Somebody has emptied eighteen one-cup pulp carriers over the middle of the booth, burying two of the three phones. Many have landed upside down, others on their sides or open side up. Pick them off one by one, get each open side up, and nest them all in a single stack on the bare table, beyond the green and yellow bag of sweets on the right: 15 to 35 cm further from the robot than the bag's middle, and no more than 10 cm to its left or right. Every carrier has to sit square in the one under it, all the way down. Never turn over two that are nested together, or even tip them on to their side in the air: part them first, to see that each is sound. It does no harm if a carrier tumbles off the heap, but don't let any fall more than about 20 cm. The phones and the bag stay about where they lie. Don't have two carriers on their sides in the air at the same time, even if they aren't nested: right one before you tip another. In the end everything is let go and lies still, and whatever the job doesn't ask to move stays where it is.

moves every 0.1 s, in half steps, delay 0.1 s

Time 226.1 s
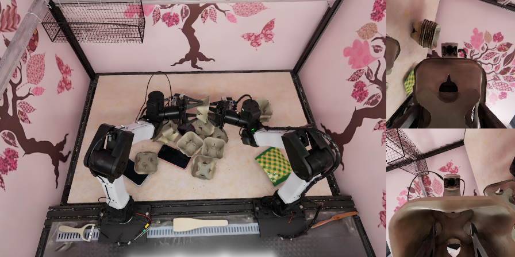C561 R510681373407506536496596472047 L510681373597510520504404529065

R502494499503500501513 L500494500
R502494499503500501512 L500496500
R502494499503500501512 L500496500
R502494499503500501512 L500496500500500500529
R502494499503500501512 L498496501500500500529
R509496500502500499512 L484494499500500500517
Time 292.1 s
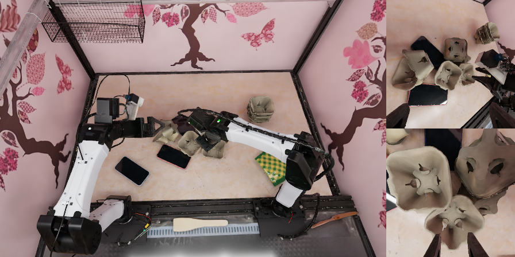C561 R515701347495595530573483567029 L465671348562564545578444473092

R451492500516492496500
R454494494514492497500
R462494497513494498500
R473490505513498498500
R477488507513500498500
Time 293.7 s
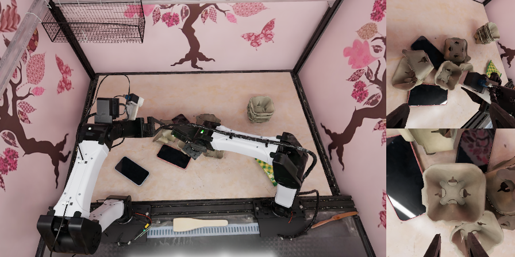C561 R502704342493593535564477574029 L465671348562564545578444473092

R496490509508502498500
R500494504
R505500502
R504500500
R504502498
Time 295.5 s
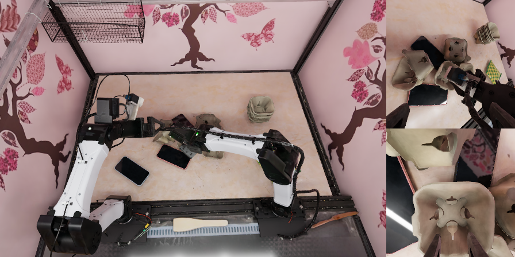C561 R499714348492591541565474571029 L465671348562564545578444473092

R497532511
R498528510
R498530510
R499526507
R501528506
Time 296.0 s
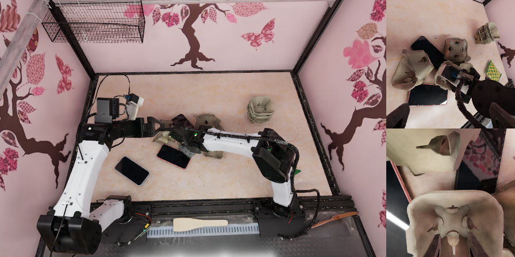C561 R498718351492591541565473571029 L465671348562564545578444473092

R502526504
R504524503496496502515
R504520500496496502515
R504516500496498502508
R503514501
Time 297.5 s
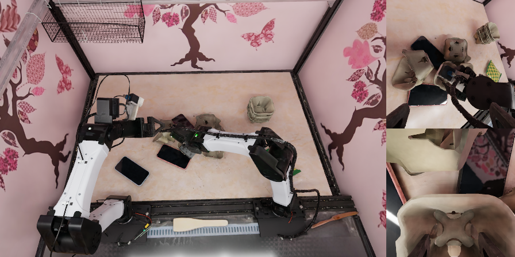C561 R498721351490591540564475573054 L465671348562564545578444473092

R500500500500500500512
R500500500500500500512
R500500500500500500512
R500500500500500500512
R499490498500500500512
R499482498500500500512
R498460496500500500512
R498438496500500500512
R497430495501500502512
R495428498502500504512
R496438497503500505512
R496444500503500505512
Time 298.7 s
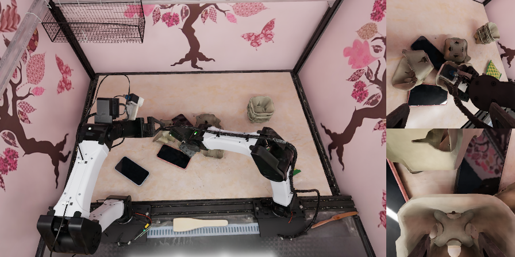C561 R498718351493592538563474573054 L465671348562564545578444473092

R494448501505500506512
R492448502506500508512
R490448503506500508512
R491448505506502508512
R491454505506502508512
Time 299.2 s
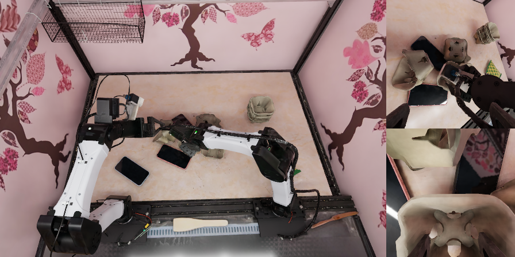C561 R499716350493592538563475573054 L465671348562564545578444473092

R493470504505502504512
R500492500503502501512
R502504499499502498512
R502508499501500497512
R502506499501500497512
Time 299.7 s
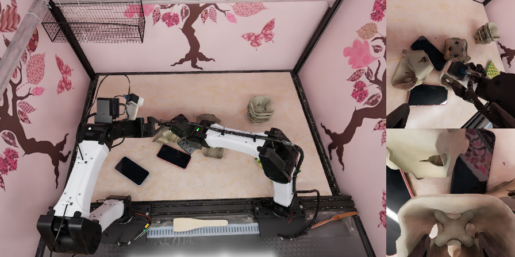C561 R498711351490591540565476572054 L465671348562564545578444473092

R500506500501500497512
R500506500499500498512
R501506502499500498512
R501506502499500498512
R501506502500500500511
R501506502500500500511
R501506502500500500511
R501506502500500500511
R501506502500500500511
R501506502500500500511
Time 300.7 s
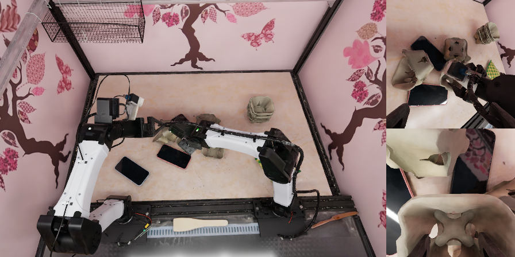C561 R498711351490591540564475572055 L465671348562564545578444473092

R501506502499500498511
R502506499
R502506499
R502506499
R504498495
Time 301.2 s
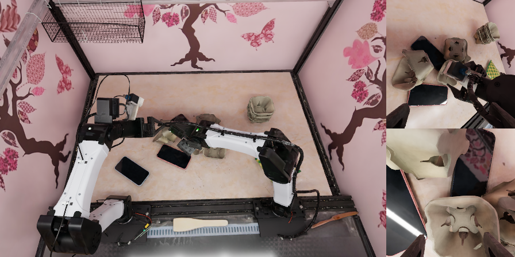C561 R497711351490591540564475572066 L465671348562564545578444473092

R504488491
R513466486497494499500
R522446482495488498500
R539430480489476501500
R553414477484464504500
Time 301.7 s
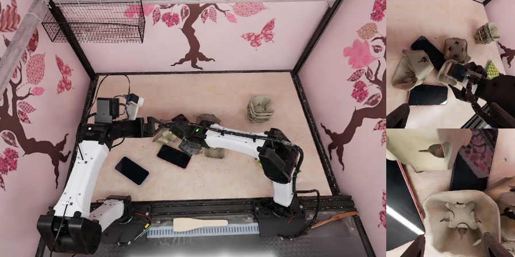C561 R499710350492592538562474574066 L465671348562564545578444473092

R572420479480460506500
R587444472479456502500
R571472464479460499500
R565490460479458497500
R557494462480458501500
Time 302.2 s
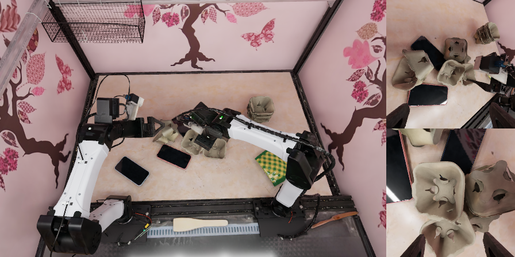C561 R514699350485595529548481586066 L465671348562564545578444473092

R555494463480460501500
R538488469486470503500
R527490470487472505500
R523498470488474506500
R525502469485474505500
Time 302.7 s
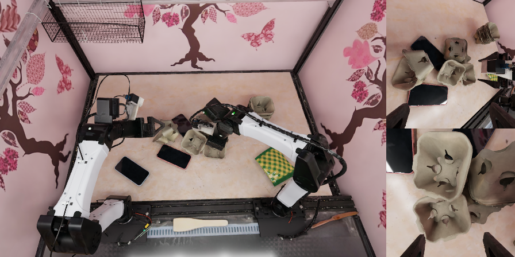C561 R522700348484597519533487594066 L465671348562564545578444473092

R523498475488478506500
R516494474489480505500
R512494471490482507500
R512494471490482507495
R514496475490484507495
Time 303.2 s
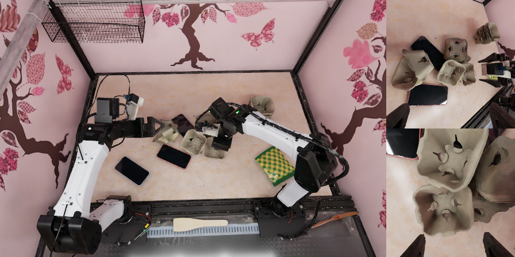C561 R526703347483598513523492597065 L465671348562564545578444473092

R511496477490484507494
R506494477490488507494
R502490477492490506494
R499490476492494506494
R499490476492494506494
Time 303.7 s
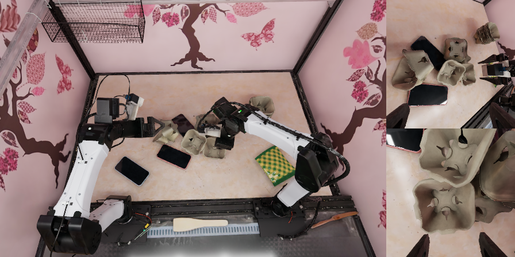C561 R528704347482598510518493598055 L465671348562564545578444473092

R499490476492496506494
R501490479494496505494
R502492486496498505494
R501496493498500501494
R501500497498500501494
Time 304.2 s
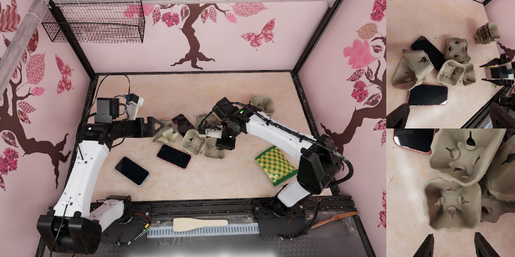C561 R528702344479597507516497599044 L465671348562564545578444473092

R500502500499500498494
R501502502500500500494
R501502502500500500494
R501502502502500499494
R499502503502500499494
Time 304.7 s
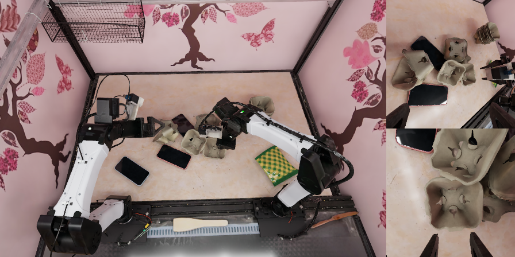C561 R528702343479598506516498599034 L465671348562564545578444473092

R499500503502500499495
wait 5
R500500504
R500500504
hold
hold
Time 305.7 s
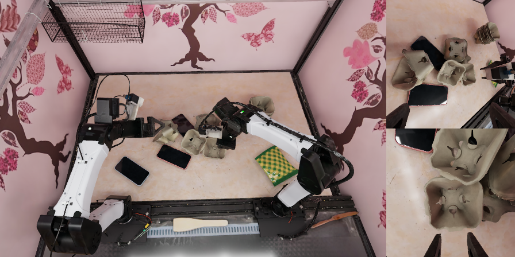C561 R528702343479598506516497599028 L465671348562564545578444473092

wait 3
R498510501498500501500
R495522503497498499500
R491548505495494498500
R491572505492492497500
R494570501492492497500
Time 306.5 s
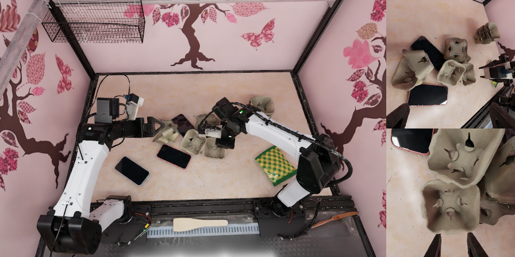C561 R527705345479597507516496599028 L465671348562564545578444473092

R491562500493494499500
R486548503496496502500
R486546503496496502500
R489546497494496501500
R493542495494498501500
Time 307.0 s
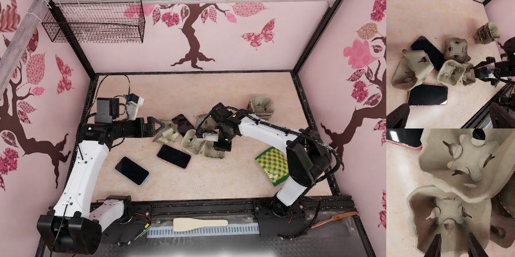C561 R526715346480598505513498599028 L465671348562564545578444473092

R492536493495498503500
R492534493495498503500
R494532492494498501500
R493528490494498501500
R495528489494498501500
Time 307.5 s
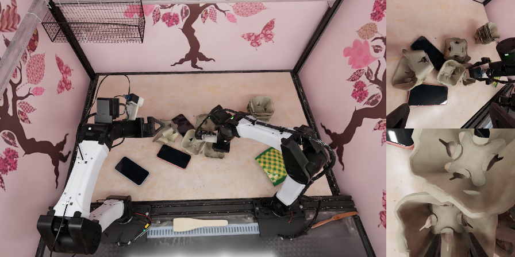C561 R525719347480598506513497599028 L465671348562564545578444473092

R495526487494498501500
R495524487493498499516
R497522486491498500516
R497518486491498500508
R497516486493498499500
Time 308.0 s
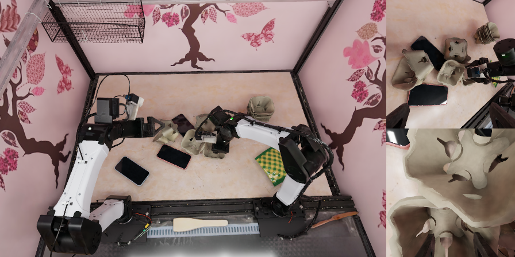C561 R525721347480598506513497599043 L465671348562564545578444473092

R497516486493498499500
R497516486493498499500
R497514486493498499500
R498510487494498501500
R498504492496500502521
R500500496498500501521
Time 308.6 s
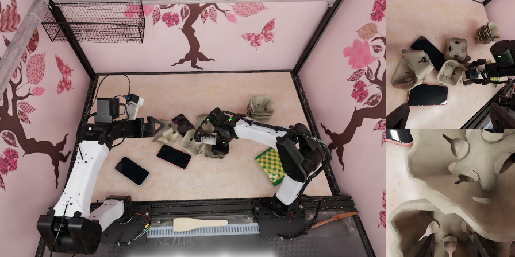C561 R525722346480598503512499599048 L465671348562564545578444473092

R500498500500500500512
R500498500500500500509
R500498500500500500509
R500498500500500500509
R500498500500500500509
R500498500500500500509
R500498500500500500509
R500498500500500500509
R504490498500500500509
R507482496500500500509
R514462493500500500509
R521444489501500502509
R522436491501500502509
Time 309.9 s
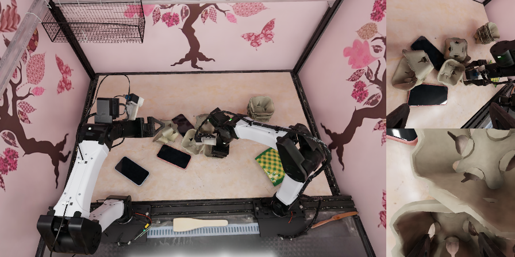C561 R526722344481598501512501599054 L465671348562564545578444473092

R516438496505500504509
R511456503504500503509
R506470508505500502509
R501474511505500502509
R500476513506500504509
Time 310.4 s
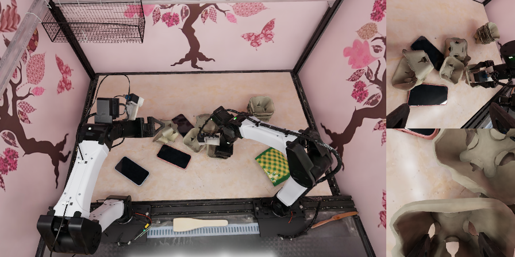C561 R528717342481598500512502599054 L465671348562564545578444473092

R498474514506500504509
R497474515507500505509
R498476514507502505509
R500484509506502504509
R500492504503500501509
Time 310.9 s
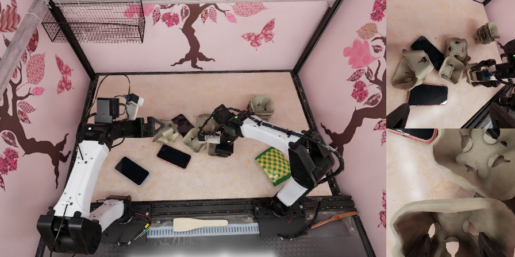C561 R528714343480598502512501599054 L465671348562564545578444473092

R501500502500500500509
R501502502499500498509
R501504502499500498509
R500504500499500498509
R500506500499500498509
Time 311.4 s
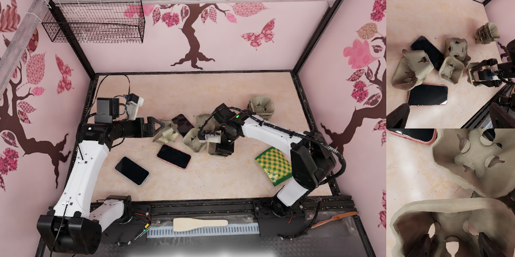C561 R528713343479598502512500599054 L465671348562564545578444473092

R502506499499500498509
R502506499499500498509
R502506499499500498509
R502506499499500498509
R502506499499500498509
R502506499499500498509
R502506499499500498509
R500504500500500500509
R500502500500500500509
R500502500500500500509
R500502500500500500509
R505488504502500499509
R510474506502498499509
R526442520504496498509
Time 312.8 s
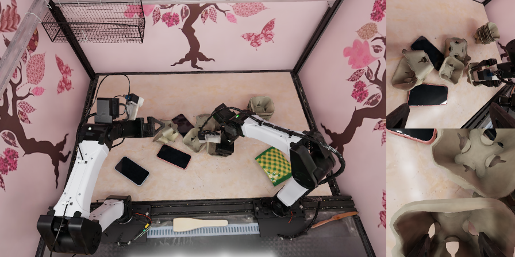C561 R528713343480598502512501599054 L465671348562564545578444473092

R540410534508494498509
R558394547511492499509
R574392548510488497509
R581408540507486496509
R577426532504486495509
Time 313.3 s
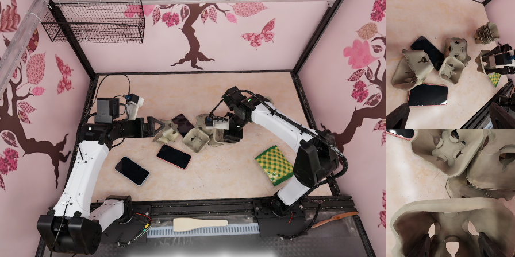C561 R537699354479598507511495599055 L465671348562564545578444473092

R570442523503484496509
R567452526501484497509
R566460532501486497509
R562468533499486498509
R560474534500486500509
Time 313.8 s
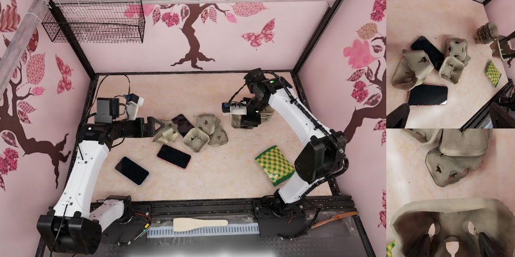C561 R552688364481598511506490599055 L465671348562564545578444473092

R560476534498486501509
R559476537499486503509
R559480537501486502509
R559484537501486502509
R557486536499486503509
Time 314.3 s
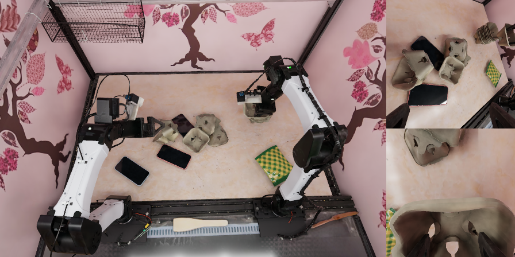C561 R566684375483598513502487599055 L465671348562564545578444473092

R557488541500486504509
R558492540500486504509
R557494536500486504509
R532494519497488504509
R525498514497490504509
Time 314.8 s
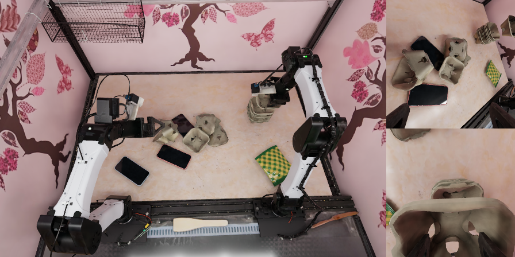C561 R581683386483597515498484599055 L465671348562564545578444473092

R523500511496492505509
R523502515496494506509
R525504514496496506509
R522504507496496506509
R511500503496496506509
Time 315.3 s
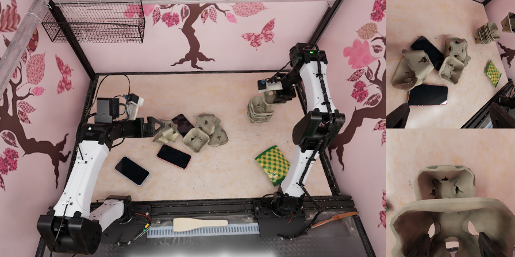C561 R587684391483597515495484599055 L465671348562564545578444473092

R505498502496496506509
R504500503496498506509
R504502500496498505509
R507504501496500505509
R507502501496500506509
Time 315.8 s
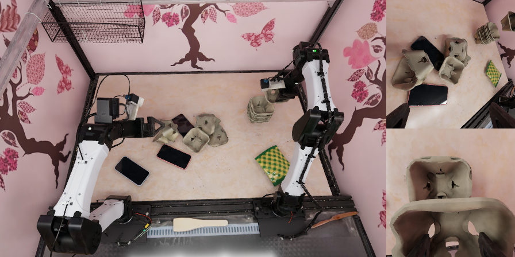C561 R590684394483597515494484598055 L465671348562564545578444473092

R504500498496500506509
R499500494496500506509
R494498492496500506509
R491498491496498506509
R493498490496498506509
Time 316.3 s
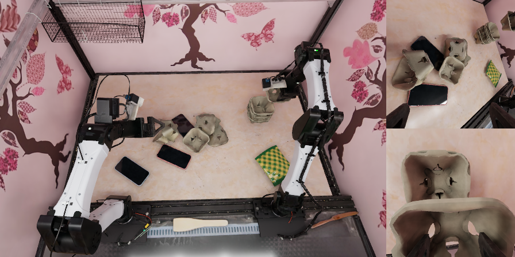C561 R592685395483597515494484598055 L465671348562564545578444473092

R493498490496500506509
R494498492496500505509
R495498496497500504509
R499498498498500501509
R499500498498500501509
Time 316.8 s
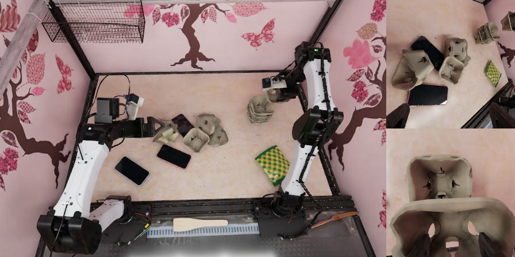C561 R591684394480597513494485599055 L465671348562564545578444473092

R500502500500500500509
R501502502500500500509
R501502502500500500509
R487506500497500499509
R475512499496500500509
R451528496491500500509
R435540495487502502509
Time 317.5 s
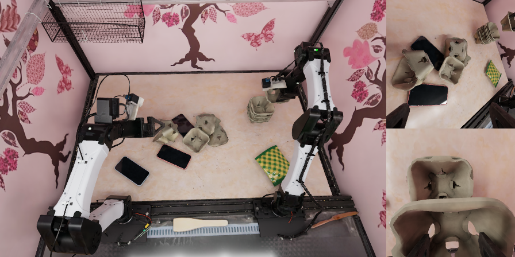C561 R590685394480597512494486599055 L465671348562564545578444473092

R439540495488502499509
R460542500493504499509
R479544504495506498509
R487546502495504498509
R491534505497504499508
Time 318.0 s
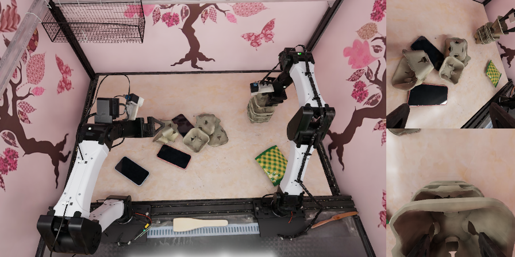C561 R580693392479598504493494600055 L465671348562564545578444473092

R494530505499502498508
R495528503499502498509
R494528501499502498509
R494528501499502498508
R494522501499502498508
